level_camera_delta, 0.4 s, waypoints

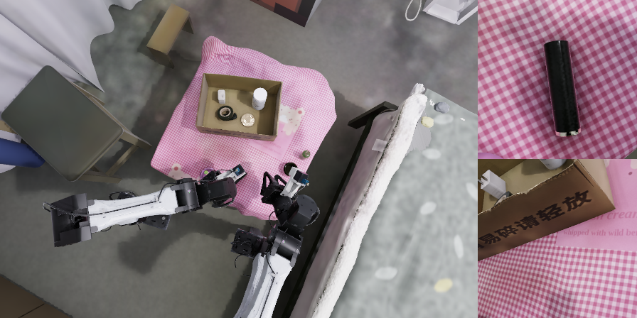R 110 790 65, -21 53 82, 81 56 -16, 46. L -42 846 45, 37 90 23, 57 -2 -82, 45. Camera 930, 0 99 16, 100 0 0

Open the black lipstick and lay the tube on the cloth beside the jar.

R498481505508497498499 L491510478507485495499
